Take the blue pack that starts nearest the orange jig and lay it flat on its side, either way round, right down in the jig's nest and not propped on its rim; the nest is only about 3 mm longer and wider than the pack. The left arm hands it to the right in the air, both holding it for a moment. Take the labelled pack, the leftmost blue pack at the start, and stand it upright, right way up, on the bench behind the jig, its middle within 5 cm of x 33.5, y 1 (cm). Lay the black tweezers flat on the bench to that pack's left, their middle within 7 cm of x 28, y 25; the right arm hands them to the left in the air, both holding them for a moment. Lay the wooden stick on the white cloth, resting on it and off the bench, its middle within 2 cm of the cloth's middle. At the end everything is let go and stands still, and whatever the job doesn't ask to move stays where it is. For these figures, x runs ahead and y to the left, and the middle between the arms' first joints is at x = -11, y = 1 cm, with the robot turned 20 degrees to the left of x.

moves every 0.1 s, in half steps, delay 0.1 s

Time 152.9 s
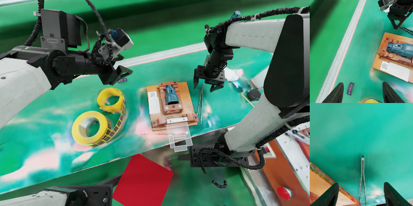C568 R556634322497598481598499479066 L481594325561565545551511415057

R504524500500500500472
R504530500500500500485
R504532505
R502522514506498501500
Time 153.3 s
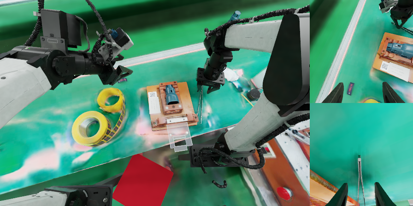C568 R557636320497597477598498478039 L481594325561565545551511415057

R501514519508498502500
R500510518509498500500
R500508518508500502500
R499508515506500501500
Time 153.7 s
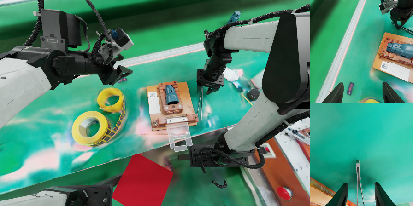C568 R557637320497597477598498478039 L481594325561565545551511415057

R499508515506500501500
R498506512
R500504509
R500502504
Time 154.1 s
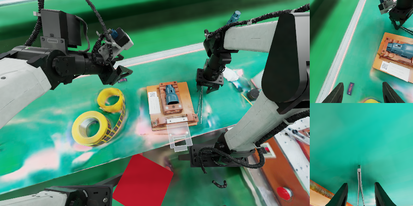C568 R557638322496598480598499478039 L481594325561565545551511415057

hold
hold
hold
R500502500500500500460
R500502500500500500460
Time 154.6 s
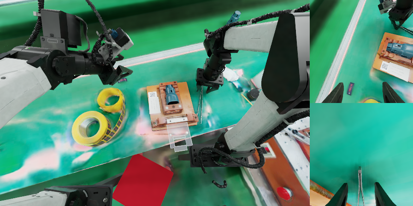C568 R557638322496598480598500478029 L481594325561565545551511415057

R500498500500500500483
R501496498501500498490
R501496498500500500490
R501498498498500499490
R502470496499498497490
R505442496
R515428485499486493490
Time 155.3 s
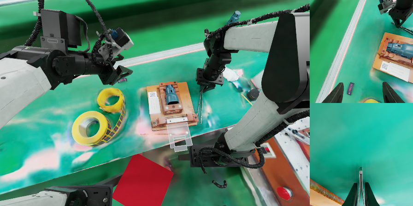C568 R557638322496598480598500479011 L481594325561565545551511415058

R525416477499474488490
R535416467501460485490
R540420458500454482490
R536428458500456482490
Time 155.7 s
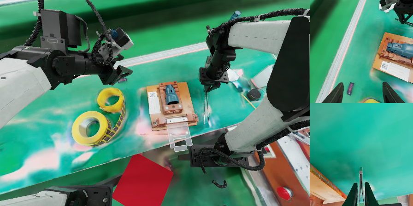C568 R560631320502598480599495490011 L481594325561565545551511415058

R528436454499460481490
R506438458497472485490
R486436466496484487490
R440432494497510496490
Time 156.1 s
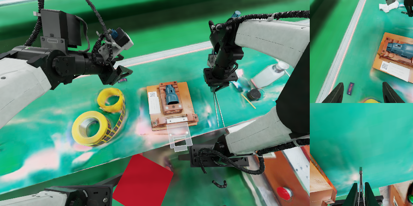C568 R563624316512598482599489506011 L481594325561565545551511415058

R406422521501536503490
R380424548506564510490
R364442549500584518490
R364458540494594524490
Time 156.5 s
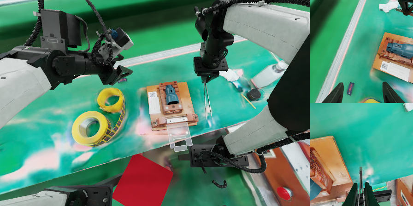C568 R550616323509598486599490494011 L481594325561565545551511415058

R364460540493600526490
R362460543493600526490
R362460548494600529490
R364464549494596529490
